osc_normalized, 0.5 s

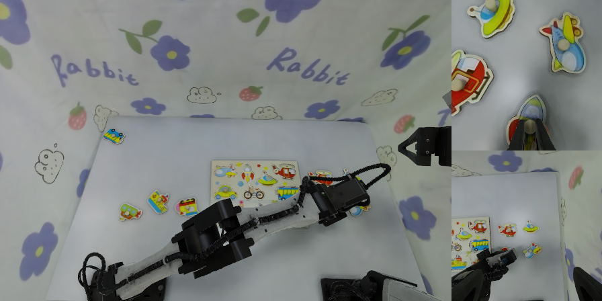R 277 -356 303, 47 -1 -88, -2 -100 0, 94. L 234 -263 20, 23 -49 -84, -90 -43 0, 12. Camera 56 50 678, 48 1 -88, 3 -100 0

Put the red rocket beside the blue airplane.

[0.000, 0.000, 0.000, 0.000, 0.000, 0.000, -0.99, -0.009, -0.005, -0.002, -0.001, 0.000, -0.006, 0.14]
